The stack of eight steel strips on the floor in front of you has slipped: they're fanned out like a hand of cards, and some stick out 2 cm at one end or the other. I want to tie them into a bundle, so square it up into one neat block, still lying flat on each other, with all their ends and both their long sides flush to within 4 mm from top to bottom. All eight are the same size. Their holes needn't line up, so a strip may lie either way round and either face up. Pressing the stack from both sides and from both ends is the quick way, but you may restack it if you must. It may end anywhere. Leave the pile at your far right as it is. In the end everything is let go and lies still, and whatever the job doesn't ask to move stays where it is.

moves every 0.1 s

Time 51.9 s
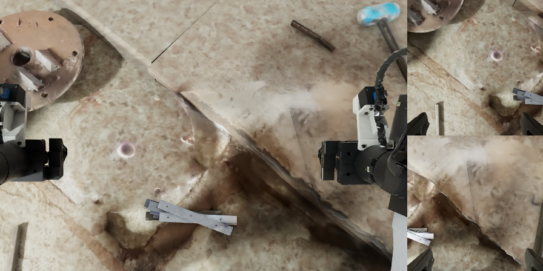C568 R561648301498588548600501503093 L427649301499588547600501500093

R492506498500492500500 L507506498500508500500
R484511496500484500500 L514512496500517500500
R473519492500479500500 L524520494500523499500
R464520490502476501500 L532521493502526499500
R465516491504479501500 L532517495503523498500
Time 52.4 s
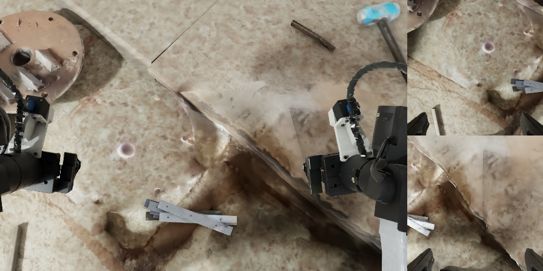C568 R555656298490590543598501521093 L433656299508590543598501481093

R466516492504481501500 L532517495504522498500
R465518494504481501500 L532519496504521498500
R465521494503481502500 L532521496504520498500
R465522494503481502500 L533522496504521498500
R465522494504481502500 L532522497504521498500
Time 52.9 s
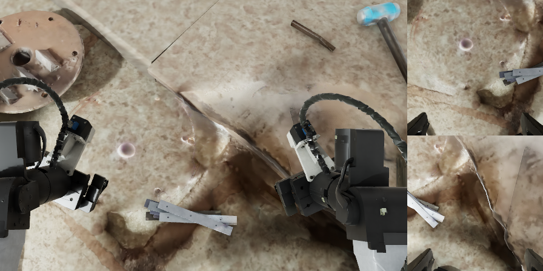C568 R542666294480589540590501543093 L444667296519590540590500457093

R466521494504482502500 L531521497504520498500
R466522494504482502500 L531522497504520497500
R466523494504482502500 L532524496504521497500
R467523494504482503500 L531523496504520497500
R468524494504482503500 L530524496504520497500
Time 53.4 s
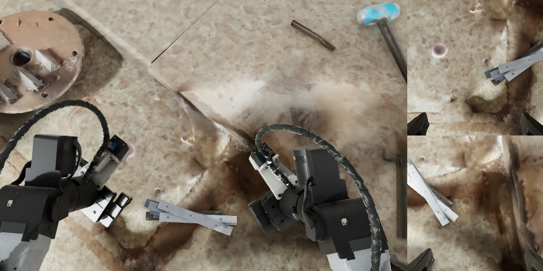C568 R531677290472589535579501561093 L454678293527590534578499438093

R467524495504482503500 L530524497504521496500
R468524495504482503500 L529524497504520496500
R468525495504482503500 L529526497503521496500
R469527496504482503500 L529528497503521496500
R470527496503482503500 L527529497502521496500
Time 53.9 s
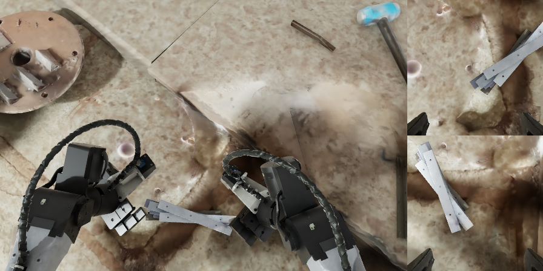C568 R520691285464589528562501578093 L464691290536589526559499420093

R471529496502480503500 L526531497502522496500
R473529497502480503500 L524529498502522496500
R476526497502481504500 L522526498503521496500
R479522497503482504500 L519522498503520496500
R482517498503483504500 L516517498502519496500
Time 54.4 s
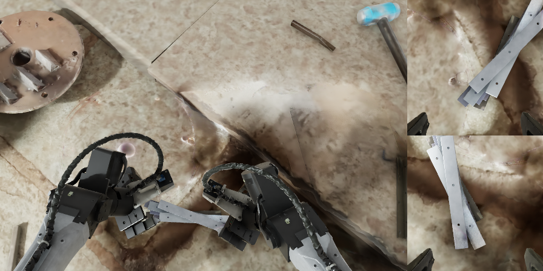C568 R513703283458589520545501590093 L470703289542589517539499408093

R484514497502484504500 L514514497502517496500
R486511497502486503500 L512512496501515496500
R488509496501488503500 L511510494500513496500
R490509494500487503500 L510509494499514496500
R491509494499486502500 L509509493499515496500
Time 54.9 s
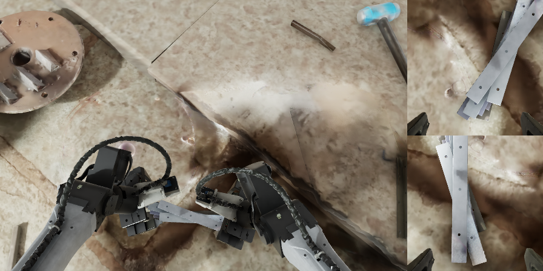C568 R510707284455588516531499595093 L472707290545589512525501403093

R492510493499485502500 L509509493498516496500
R493509493499484502500 L508508493499516496500
R494506494499488503500 L508504494499513496500
R495503494499491503500 L507499496499509496500
R496500495499495503500 L507497497499506496500
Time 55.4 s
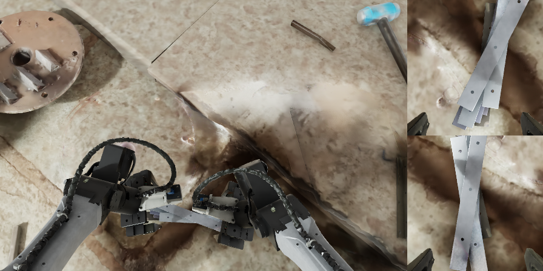C568 R508710283453588510519499598093 L473711288546589505511500401093

R497500495498497502500 L506496498499504496500
R497500495498498502500 L506496498499503496500
R497500495498498502500 L506495498499502496500
R498500495498498502500 L505496498498502497500
R499501496 L503497498
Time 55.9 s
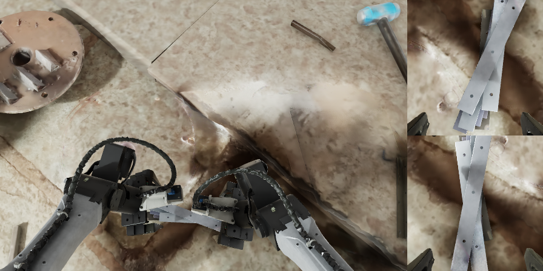C568 R507710282451587509516499599093 L475710288548587504508500400093

R500501497 L501499498
R501502497 L500500497
R501502498 L499501498
R501502498
R501501498
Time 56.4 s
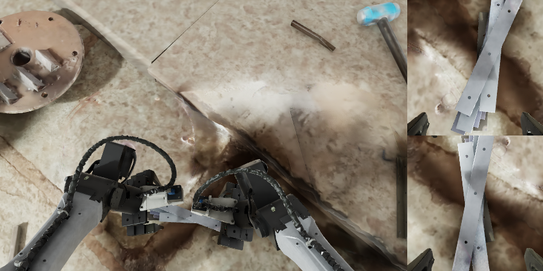C568 R507710282450587508515500599093 L475710287549587502507498400093

R501501498
hold
hold
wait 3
R497514500500500502500 L500515498500508499500
R494529500501500504500 L501529496500516498500
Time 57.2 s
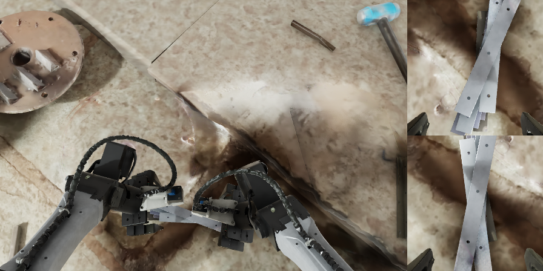C568 R508713281451587506515502599093 L475712287549587500504498400093

R492536502501500504500 L504537496500521496500
R489531508503500505500 L506536495501522494500
R487518515507501506500 L506527497503516494500
R487511516507500506500 L505520498504510495500
R490504512506500505488 L503510498503505496488
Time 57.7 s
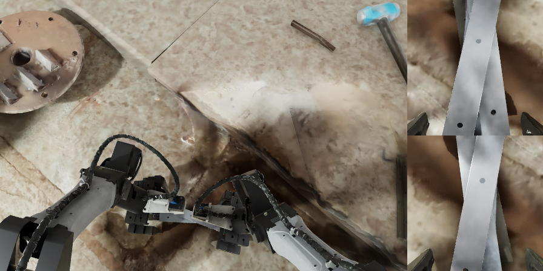C568 R507724280449586506516502599093 L476723287551585490485497401093

R493502506503500503488 L502504498502503497488
R496501501501500501460 L501502496500501498460
R497501500500500501460 L500502495499500499460
R498501499500500500460 L499502495499500499460
R498502497499500500464 L499502496499500499464
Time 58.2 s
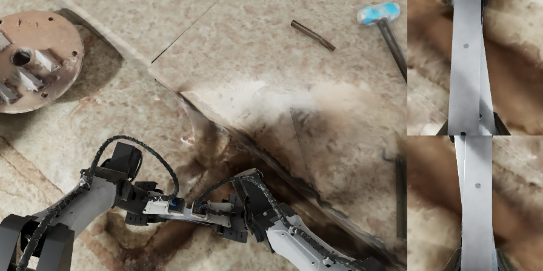C568 R505724282447584509516500599028 L477723286553584489483498402028

R498502495498500500475 L500502499501500499475
R499501501500500500489 L500503499501500500489
R499501501500500500489 L500503497500500500489
R499501501500500500489 L500503498500500500489
R499498501500500500514 L500499498500500500514
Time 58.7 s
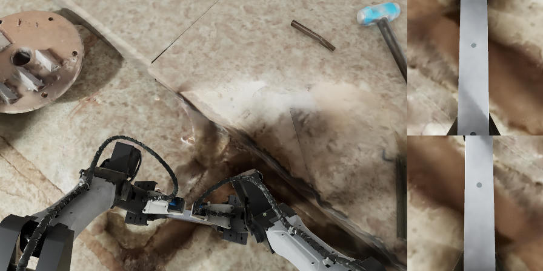C568 R505724282447584508516501599021 L477723287553584489483498401021

R499494501500500500505 L500496497500500500505
R501488500496507499522 L497489498496494502522
R504481500492513497516 L494482498492487505516
R508471502489519496522 L489472500489481507522
R512464505488523495512 L484466503488477510512
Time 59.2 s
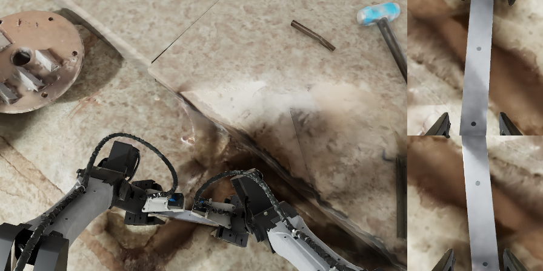C568 R506720280449586505526510596054 L476719287553585491493494400054

R517465503488525494500 L478467504487474511500
R523471499486527493500 L473472501485473512500
R528481496485527493485 L470481498484473513485
R529486496486528493485 L470487497484473514485
R528492497487527493474 L471493498485473514474
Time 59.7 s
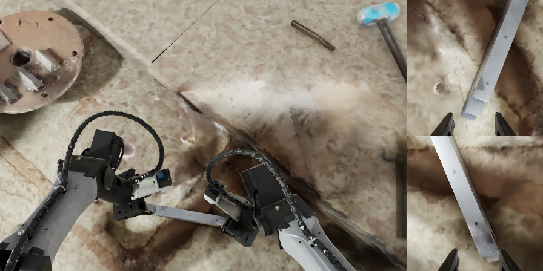C568 R513713279457590504555523580038 L468712290546589493525480405038

R526494499489527493481 L472496499487473513481
R524497502490527493475 L474500501488473513475
R521499504492528492484 L477503502489473513484
R518502505493528492484 L481506502490472513484
R516506505493528492492 L483509502490471513492
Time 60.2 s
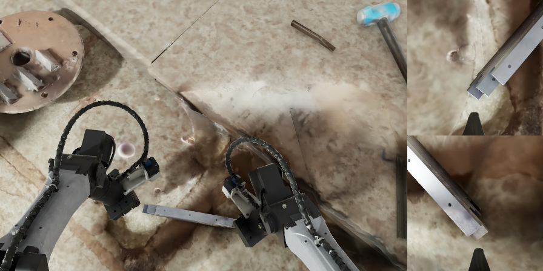C568 R520714278465594502577527558000 L461713290538592494553473420000

R513510505493529492500 L485512501491471513500
R512514503492529492500 L486515500491470513500
R509516503492530492500 L489516498491470513500
R505515506494530492500 L491516499491470512500
R500513508496529493500 L494515499492470511500
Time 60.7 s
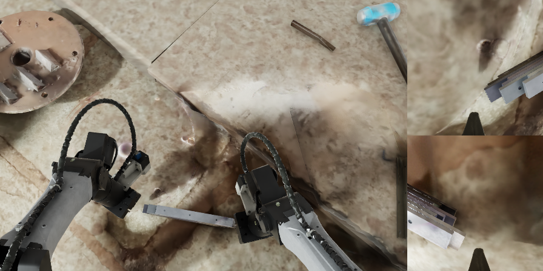C568 R522720277475597500595524521000 L458718291529596496581473448000

R498511509496530494500 L495514499492470510500
R497508510497531496500 L496512499492470508500
R495506510497531497500 L497511499492470507500
R490503512500522499500 L497510499494478506500
R486501513502514500500 L498509498496486505500
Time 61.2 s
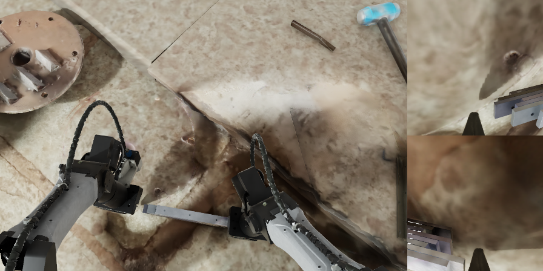C568 R520724277478598499597522491000 L458722291526597496594474477000

R484499515504508501500 L497508498497492505500
R483497517505505502500 L497507498498496504500
R482496518506502503500 L497506498499498504500
R484496517506501503500 L497505497499499504500
R485497516506500503500 L497504496499499504500
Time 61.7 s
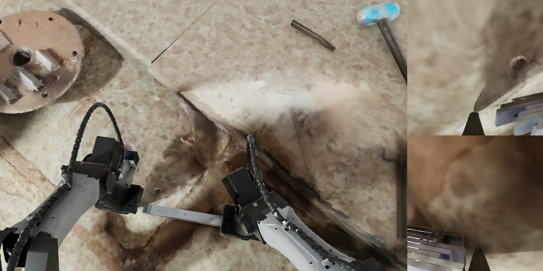C568 R516725278479598500597521484000 L458723291526597497595474483000

R485497516506500503500 L497504497498499504500
R483497516505500503500 L496504496498499504500
R483497515505500503500 L496504497498499504500
R483497515505500503500 L497504497499499504500
R484497515506499504500 L497503497499500503500
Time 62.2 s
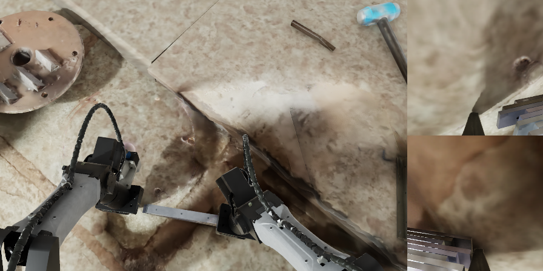C568 R514725279480598501596520483000 L458724291525597497595475483000

R486497514506499504500 L497503497499500503500
R487497514505499504500 L497502498499500503500
R487497514506498504500 L497502498499500503500
R487497514506498504500 L497502497499500503500
R487497514506498504500 L497502497499500503500
R487497514506498504500 L497502497499500503500
R487497514506498504500 L497502497499500503500
R495497513505499503500 L501500496499500503500
R503497511504499501500 L506497495498500503500
R502498511504499501500 L509497495499500503500
R501499509504499501500 L509498496499499503500
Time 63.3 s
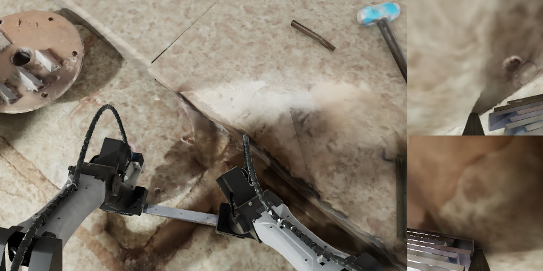C568 R514725279479598501596521483000 L461724290524597496595475482000

R498500509504498502500 L507498497500498503500
R496501509504498503500 L506498498
R494501509504498504500 L509497498500499499500
R493503508504498505500 L513497497499500496500
R492503508504498507500 L520495495498501493500
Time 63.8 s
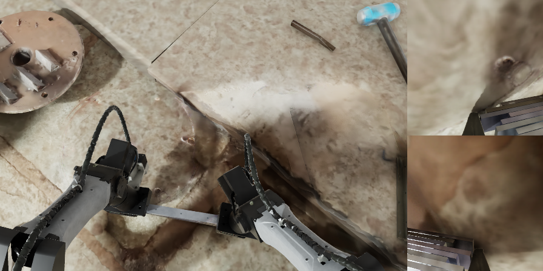C568 R514725279477597501596522483000 L462724290523597496596477484000

R491503508505498508500 L527494493498502490500
R488503509505497509500 L534492492497503487500
R486502509506496509500 L540490491497504483500
R484501510506496509500 L547489490497504481500
R483501511506496509500 L548489491497504481500
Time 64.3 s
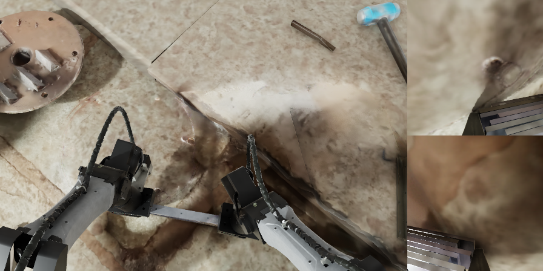C568 R514725279474597502595526483000 L464724289523597496596476483000

R483501511505496509500 L546489491497504482500
R482501511505496509500 L551487490496505478500
R481501511505496510500 L555485489496506475500
R480500511506496510500 L554483489495505473500
R480500511506496510500 L553483490495506474500
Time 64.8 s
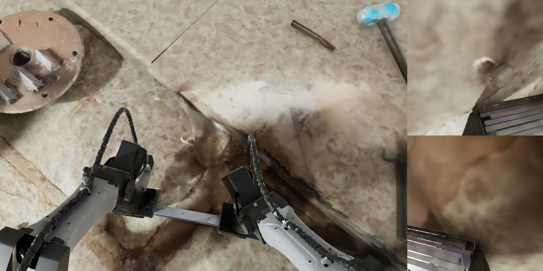C568 R513725279474597502595526483000 L466724289523597496596477483000

R480500511506496510500 L555481489495506472500
R479501511505496510500 L558480488495507471500
R479501511505496510500 L560479488495507469500
R479501511505496510500 L563477487494507468500
R479501511505496510500 L565476487494508467500
R478501511505496510500 L565476487494508467500
R478501511505496510500 L564476487494508467500
R479501511505496510500 L564476487494508467500
R479501511505496510500 L564476487494508467500
R479501511505496510500 L564476487494508467500
R479501511505496510500 L564476487494508467500
R479501511505496510500 L564476487494508467500
R479501511505496510500 L564476487494508467500
R478501511506495511500 L567474487494508465500
R477500512506495511500 L569472487494508464500
R477500512506495511500 L569472487494508464500
R477500512506495511500 L569473487494508464500
R477500512506495511500 L569472487494508464500
R477500512506495511500 L569473487494508464500
R477500512506495511500 L569473487494508464500
R477500512506495511500 L569473487494508465500
R477500512506495511500 L569472487494508464500
R477500512506495511500 L569473487494508464500
R477500512506495511500 L569473487494508464500
R477500512506495511500 L569472487494508465500
R477500512506495511500 L569473487494508465500
R477500512506495511500 L569472487494508464500
R477500512506495511500 L569473487494508464500
R500500500500500500500 L500500500500500500500
hold
R500499500 L502499499
R500498500 L503499499
R500498500 L503499499
R500498500 L503499499
R500500502502499501500 L499496499
R499502504503498502500 L495492499499500499500
R499502503503498502500 L496489499
R499502503503498502500 L497485500
R499502503502498502500 L499485501
R499502503502498501500 L501485503501500499500
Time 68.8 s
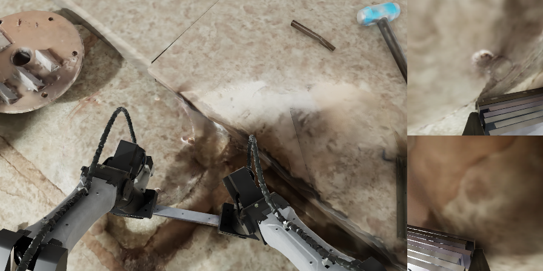C568 R513725279473596502595527483000 L466723288524597494596475484000

R499502503502498501500 L508486503501500496500
R499502503502498501500 L515487502501501493500
R496500505503498503500 L522486501500502490500
R492499508504497505500 L528484501500502486500
R489497509505497506500 L534483500500503484500
R486496511506497507500 L540481498499503481500
R485496511506496508500 L543480497498504480500
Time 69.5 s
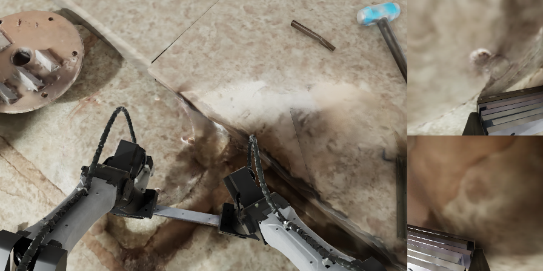C568 R513725279473596502595527483000 L466723288524597493596475484000

R483496511506496508500 L545479496498504478500
R492499507504497504500 L530483499500503486500
R500502503502498500500 L515487502501501494500
R500502503 L503488503501501498500
R499502503 L491489506502500502500
R499502503 L489490508503500502500
R499502503502498501500 L488493507503501502500
